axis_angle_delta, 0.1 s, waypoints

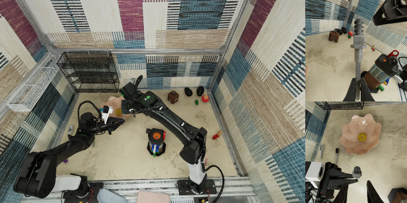R 328 57 293, 49 43 -76, 24 -90 -36, 30. L 309 99 198, 37 -92 -13, -84 -39 37, 6. Camera -132 -73 893, 64 -1 -77, -3 -100 -1

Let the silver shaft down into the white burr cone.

right position: 1.2 1.1 -1.7; rotation: 0.68 0.68 0.27 0.5; gripper: 3.0
left position: 0.0 0.0 -0.1; rotation: 0.29 0.43 0.85 0.4; gripper: 0.0
